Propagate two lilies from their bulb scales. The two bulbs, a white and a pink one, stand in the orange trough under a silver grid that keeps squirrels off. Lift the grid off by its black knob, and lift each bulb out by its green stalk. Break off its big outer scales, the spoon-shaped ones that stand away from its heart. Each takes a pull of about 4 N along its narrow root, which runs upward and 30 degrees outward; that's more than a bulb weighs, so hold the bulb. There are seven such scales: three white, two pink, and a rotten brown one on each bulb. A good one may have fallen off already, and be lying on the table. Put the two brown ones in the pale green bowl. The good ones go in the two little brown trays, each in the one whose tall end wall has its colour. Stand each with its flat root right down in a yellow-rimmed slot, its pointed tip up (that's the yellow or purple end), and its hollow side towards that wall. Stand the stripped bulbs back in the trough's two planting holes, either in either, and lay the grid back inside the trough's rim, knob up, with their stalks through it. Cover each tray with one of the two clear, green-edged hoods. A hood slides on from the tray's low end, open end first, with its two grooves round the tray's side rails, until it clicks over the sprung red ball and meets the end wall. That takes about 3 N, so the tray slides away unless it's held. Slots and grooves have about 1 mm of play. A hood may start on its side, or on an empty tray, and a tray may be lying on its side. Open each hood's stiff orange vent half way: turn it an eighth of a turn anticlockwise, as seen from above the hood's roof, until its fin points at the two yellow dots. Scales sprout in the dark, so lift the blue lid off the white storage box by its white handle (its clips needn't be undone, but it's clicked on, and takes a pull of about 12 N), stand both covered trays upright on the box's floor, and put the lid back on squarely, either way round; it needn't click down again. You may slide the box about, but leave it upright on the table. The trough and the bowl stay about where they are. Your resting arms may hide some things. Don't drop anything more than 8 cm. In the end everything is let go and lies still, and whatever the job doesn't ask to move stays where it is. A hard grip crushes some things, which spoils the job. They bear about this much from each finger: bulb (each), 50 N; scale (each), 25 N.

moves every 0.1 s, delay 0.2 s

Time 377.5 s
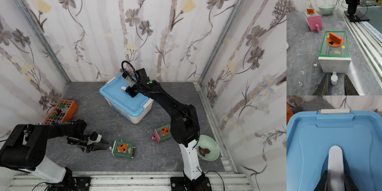C550 R475656390440564548562499578026 L453685310592538486484500401028

R502501501
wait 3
R501496500
R501492500
R501487499
R501483499
R500479499
R500474499
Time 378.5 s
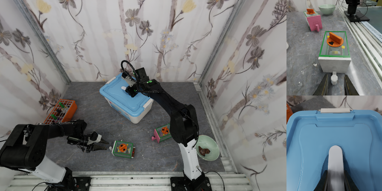C550 R475656390441566547562499579026 L453685310592538486484500401028

R500468499
R500461498503500503490
R499455498504500504490
R499448498504500505490
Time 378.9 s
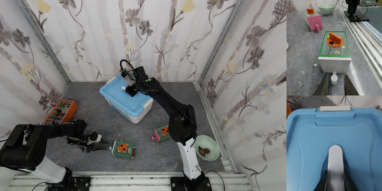C550 R475656390443568546562499579026 L453685310592538486484500401028

R499449498505500506490
R499451499506500507490
R499453499507500508490
R499453499508500508490
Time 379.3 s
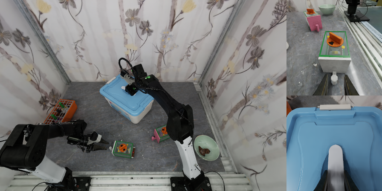C550 R475655390446572544562499579026 L453685310592538486484500401028

R498453500508500508490
R498453500508500509490
R498454500508500508490
R498455500508500508490
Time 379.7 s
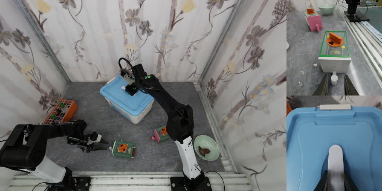C550 R476655389446572544562499579026 L453685310592538486484500401028

R498456500508500508490
R497458501508500508490
R497472501506500506490
R495501503
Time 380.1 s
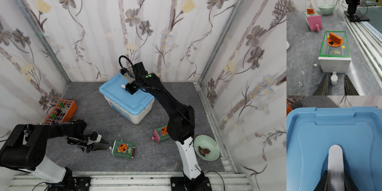C550 R476647389444568546562498578026 L453685310592538486484500401028

R495531504495499498490
R497543504491500495490
R497542504492500495490
R498538503493500495490
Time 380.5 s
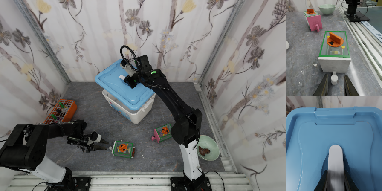C550 R475633389438558553562495578026 L453685310592538486484500401028

R500524500495500497490
R501507499
R501494499
R500492499
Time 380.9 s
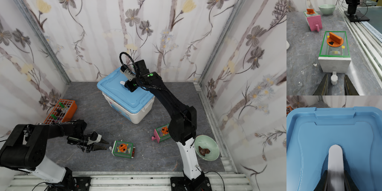C550 R475645390441565547562499579026 L453685310592538486484500401028

R501492499
R511481499503501501490 L502497499499502503540
R520469498504503502490 L503495498498503506540
R529459497505504502490 L504492498498505508536
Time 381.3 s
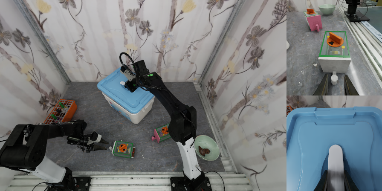C550 R475645390441565547562499579026 L453685310592538486484500401037

R527458495506503503490 L503494496497504508516
R534462496504504502490 L503491493497505512508
R538473496502504501490 L503489490496505516500
R540483497500504499490 L503486490496506518500
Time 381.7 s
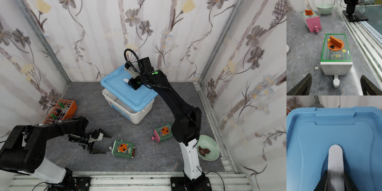C550 R482639391442564551565498576026 L454683311590541482481500402082

R545489496498505499490 L501484490496505520500
R546488494498505499490 L499485488495503522500
R544484491499504499490 L498485485496503523500
R544480490500504499490 L496482483497501523500
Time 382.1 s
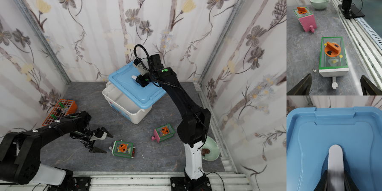C550 R497636393447565555572499570026 L457677309581553476474496404082

R544479489500504500490 L494480483498500523500
R544481488500504500490 L493479483499499523500
R544487491498504500490 L492482484501497523500
R543491495498504499490 L492485485502496523500
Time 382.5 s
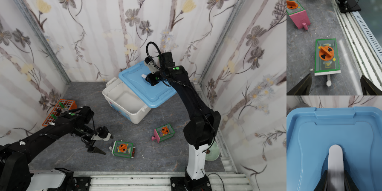C550 R510633393452566557577500564026 L458670306571565473471492405082

R542495499497504499490 L491487486504495523500
R528494497 L492492492503495518500
R526490501500502500490 L499502502505493515500
R528489506500503501490 L507511510507492515500
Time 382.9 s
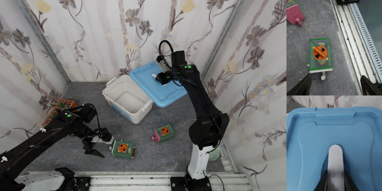C550 R525633394457569559582502557026 L458664301558577475472490405082

R534490510500504501490 L515516515510492515500
R526496509 L512512517510492511500
R529506511497503500490 L515516522510491507500
R530512511495503500490 L518519524509491505500
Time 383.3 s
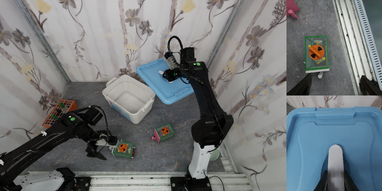C550 R535628396461567563585502552026 L461666299548585477475488404082

R532511514496503500490 L523524523509492504500
R524509509497502500490 L518521519508493503500
R524507507497502500490 L515516518508493502500
R520506505497501500490 L513512517508494501500
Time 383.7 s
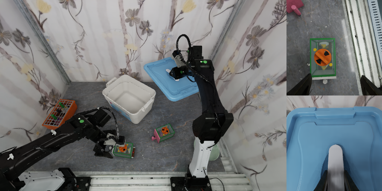C550 R546629401465568564589503546026 L466671302544588482480490403082

R519505506498501500490 L512512514507495501500
R515507504 L510512512507496501500
R514509502497500501490 L508509511507496501500
R511508502 L506506511506497501500
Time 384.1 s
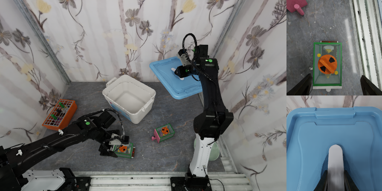C550 R554629404468569565591503541026 L470675304544589486483493402082

R508507501 L503504510505497501500
R507506502498499501490 L501504509505497501500
R507506502 L501502509505497500500
R507506502 L501502508505498500500
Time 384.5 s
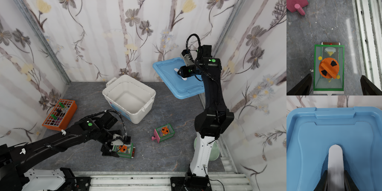C550 R558630404469570565592504539026 L471676305544589487484494401082

R506507501498499501490 L500502508505498501500
R504507501 L500502506504498501500
R501507500 L500500504503499500500
R499507500 L500500502
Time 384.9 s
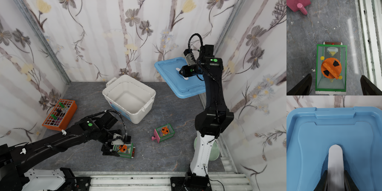C550 R561630405470569565592504538026 L471677306544589490485496401082

R498506500498498500490
R498506500498498500490
R499506500
R499506500
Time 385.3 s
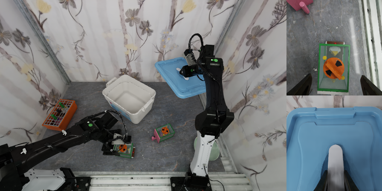C550 R561630405470570565593505538026 L471677307543590492486498401082

R499504499
R499501500
hold
hold
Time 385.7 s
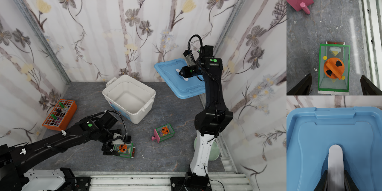C550 R561632405469571563592505539026 L471677307544590492486498401082

hold
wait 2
L501509500
L502516501500501500500
L503520502
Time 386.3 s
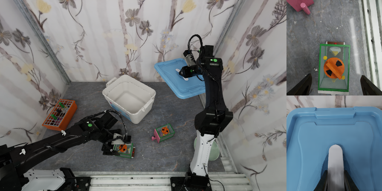C550 R561632405469571564592505539026 L471677307544590492486498401082

L505518504
L506516505500502500500
L506514505
L505513504
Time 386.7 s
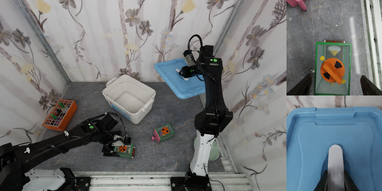C550 R561632405469571563592505539026 L471681307543590492486498401082

L504513503
L504513502
L504513501
L504510501
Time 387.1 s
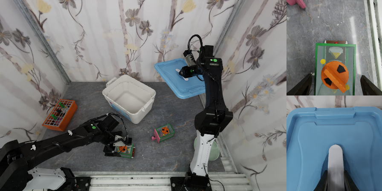C550 R561632405469571563592505539026 L472684308543590492486498401082

L504507501500502500495
L504505500500502500495
L503505500
L502505499
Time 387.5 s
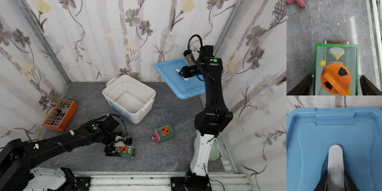C550 R561632405469571563592505539026 L472686308543590492485499401079

L502505499
L502505499
L501503499499501500492
L501501500500500500492
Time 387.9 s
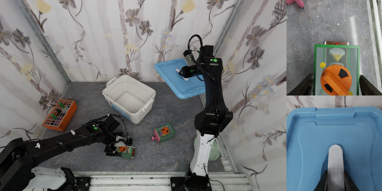C550 R561632405469571563592505539026 L472687308543590492485499401078

hold
hold
hold
hold
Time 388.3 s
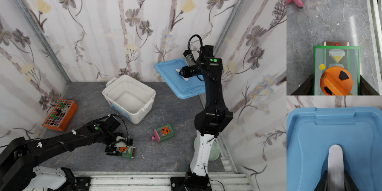C550 R561632405469571563592505539026 L473687308543590492484499401071

L499500500499500500479
L499500500499500500479
L500500500499500500485
L500500500500500500485
L500500500500500500485
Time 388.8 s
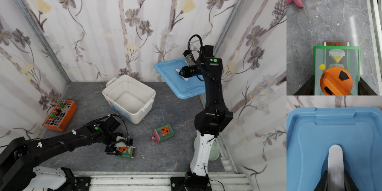C550 R561632405469571563592505539026 L473687308543590492484499401065

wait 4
L500483500501500498490
L500466500502500497490
L502449502502500497490
L505435505503500497490
L509427511503499497490
L509427513502498498490
L504427512501496499490
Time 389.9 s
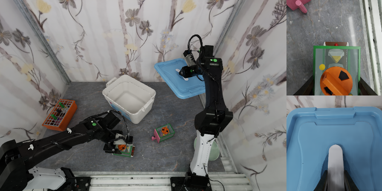C550 R561632405469571563592505539026 L474674309543590491484498401065

L500429513500494500490
L499436523500488500490
L500441533502484499490
L501457541503481499490
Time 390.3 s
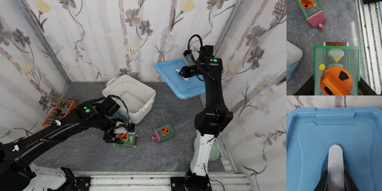C550 R561632405469571563592505539026 L477652315545589495487501401065

L501470544503481498490
L502478545504481498490
L502483533504486498490
L503480536506486496490
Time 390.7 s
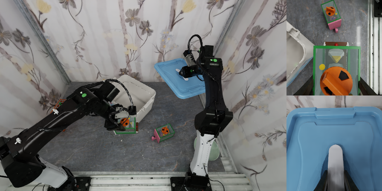C550 R561632405469571564592505539026 L478643326546589502502501400065

L503478540508485494490
L505474550509482493490
L504474557511481492490
L505473560512481492490
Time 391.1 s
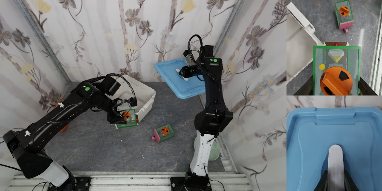C550 R561632405469571564592505539026 L478643335545589507515500401065

L504473559512481491490
L502471560513481491490
L500470560513481491490
L499469560514481491490
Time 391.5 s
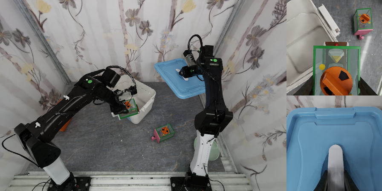C550 R561632405469571564592505539026 L477641350545588519534503406065

L497468560514480490490
L495468560514480490490
L494468559515481490490
L492468561515481490490
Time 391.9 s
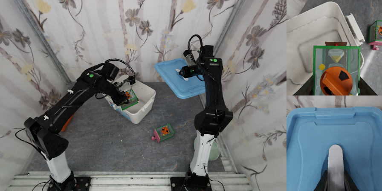C550 R561632405469571564592505539026 L475640363544585528548504412065

L491469561516480490490
L490469559516481490490
L490472554516482490490
L491473548516485490490
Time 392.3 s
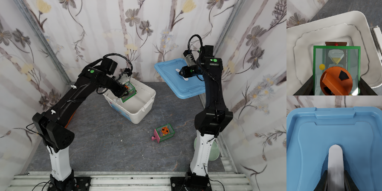C550 R561632405469571564592505539026 L472641376542583538562505422065

L493473543516487491490
L494474539516489492490
L496477534515490493490
L497480529514492494490
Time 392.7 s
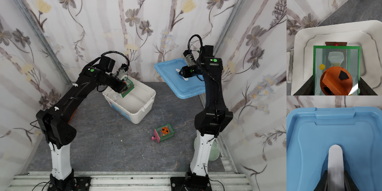C550 R561632405469571564592505539026 L469641385540579546572504430065

L497482526513493495490
L497481524513493495490
L496479524513494495490
L496478524514494495490
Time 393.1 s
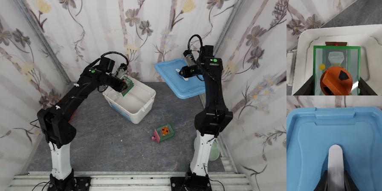C550 R561632405469571564592505539026 L468644389539578549575504434065

L496476524514494495490
L497473522514494495490
L498469520514495495490
L499467519514496496490
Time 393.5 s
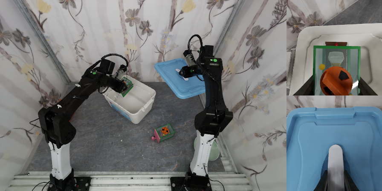C550 R561632405469571564592505539026 L467648390538578550577503436065

L499467518514496496490
L498467518514496496490
L499468518514496496490
L499469516513497496490
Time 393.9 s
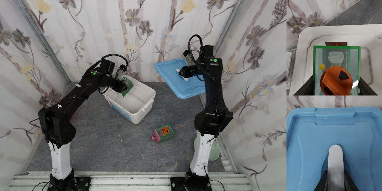C550 R561632405469571564592505539026 L467648391538577551577504436065

L499472512511498497490
L500476508508499497490
L501479504506499498490
L501482501505500498490
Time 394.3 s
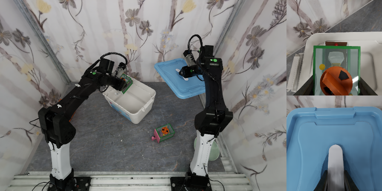C550 R561632405469571564592505539026 L466645395538573557579507439065

L501483500504500498490
L502486499503501498490
L501491499
L502497499
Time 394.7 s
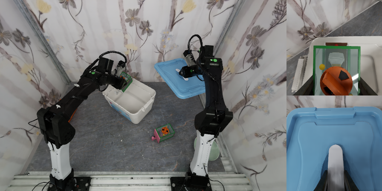C550 R561632405469571564592505539026 L466642396538571560580508440065

L502502499
L501504499
L501504499
L501504499
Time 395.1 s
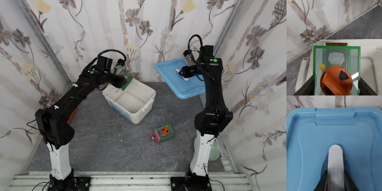C550 R561632405469571564592505539026 L466639396539569561580509440065

L501504499
L501504499
L500504500
L500504500
L500504500
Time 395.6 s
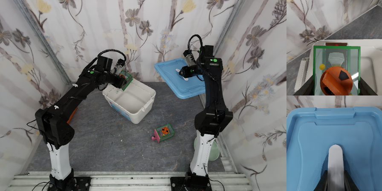C550 R561632405469571564592505539026 L466639395539569561579508440065

L500514501494500503490
L501524502490500505490
L502536504486500507490
L501554504481500509490
L500572500477500511490
L498579496475500512490
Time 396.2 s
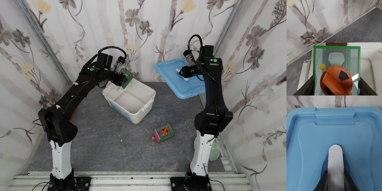C550 R561632405469571564592505539026 L467637397539570560579508439065

L497579493477500511490
L496574492480500510490
L496571492484500509490
L497569494486500508490
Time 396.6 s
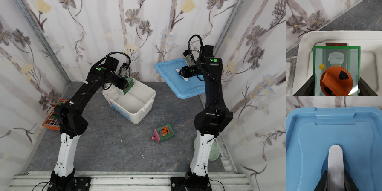C550 R561632405469571564592505539026 L468653399534582547579503439065

L497558495489500506490
L497558497491500506490
L497556497492500505490
L498554498493500505490
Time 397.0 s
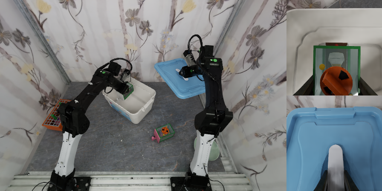C550 R561632405469571564592505539026 L467665398531587539579500439065

L498545498494500504490
L498542498495500504490
L497542497495500504490
L497543495494500504490
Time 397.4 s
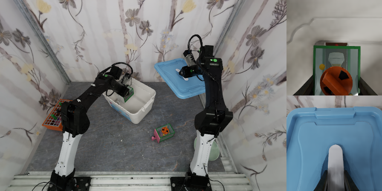C550 R561632405469571564592505539026 L467672398530587538579499439065

L497540494494500504490
L497536495494500504490
L497534495494500504490
L496535494494500504490
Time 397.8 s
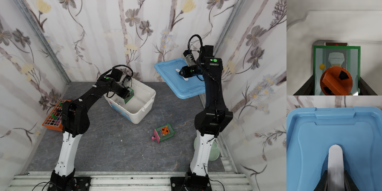C550 R561632405469571564592505539026 L467677398530588538579499439065

L496539492493500505490
L496540491493500505490
L496536491493500505490
L495533492493500505490
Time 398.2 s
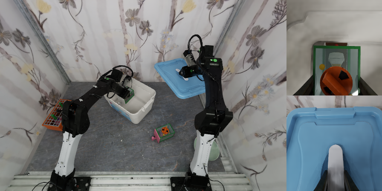C550 R561632405469571564592505539026 L467678399531587539579500439065

L496531493493500505490
L496531492493500505490
L496531492493500505490
L496527493494500504490
